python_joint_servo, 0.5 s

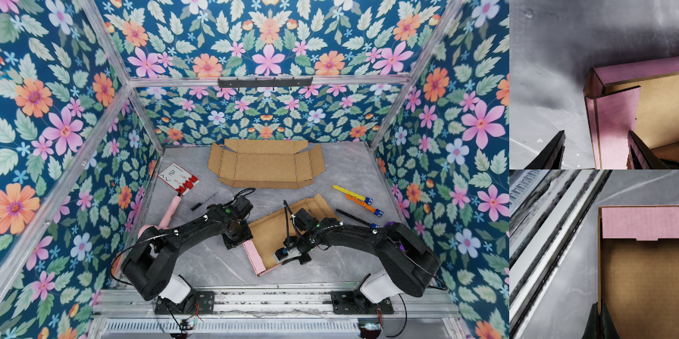R joints 41 89 40 -26 -41 -69, 128 -47 35, -31 60 -74, 89 45 -1, 3. L joints -39 87 52 -45 9 -61, 202 113 45, 2 -21 -98, 36 -91 20, 59. Camera -107 50 910, 61 1 -79, 0 -100 -2
right.servo_j([0.715, 1.547, 0.698, -0.453, -0.708, -1.208])
right.gripper.move(0.003)
left.servo_j([-0.676, 1.519, 0.902, -0.780, 0.155, -1.057])
left.gripper.move(0.059)

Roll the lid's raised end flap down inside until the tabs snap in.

right.servo_j([0.717, 1.554, 0.690, -0.457, -0.673, -1.227])
right.gripper.move(0.000)
left.servo_j([-0.666, 1.493, 0.838, -0.623, 0.132, -1.132])
left.gripper.move(0.029)
